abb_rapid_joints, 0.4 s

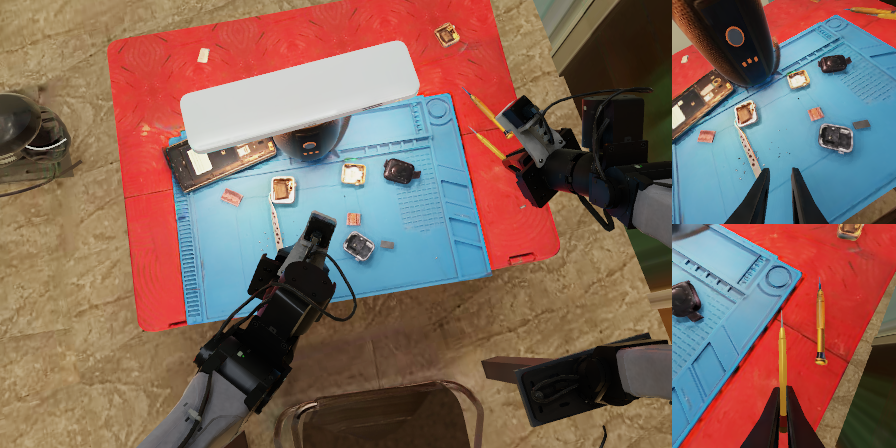R joints -8 88 40 -13 -20 -32, 337 -297 30, 50 28 -82, 48 -88 -1, 8. L joints -52 88 40 2 -16 -5, 279 43 63, 63 -34 -69, -60 -79 -16, 22. Camera 140 37 817, 22 -6 -97, -27 -96 0
T_ROB_R: MoveAbsJ [-8.4,87.7,40.0,-12.6,-19.6,-31.7], vmax, fine, tool0;
T_ROB_R: g_MoveTo 7.7;
T_ROB_L: MoveAbsJ [-51.6,87.8,40.1,2.0,-16.1,-4.6], vmax, fine, tool0;
T_ROB_L: g_MoveTo 22.4;

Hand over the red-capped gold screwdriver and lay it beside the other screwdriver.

T_ROB_R: MoveAbsJ [-8.8,90.8,37.5,-5.6,-17.9,-29.2], vmax, fine, tool0;
T_ROB_R: g_MoveTo 2.1;
T_ROB_L: MoveAbsJ [-54.2,90.3,40.7,-5.1,-32.7,-37.0], vmax, fine, tool0;
T_ROB_L: g_MoveTo 23.5;
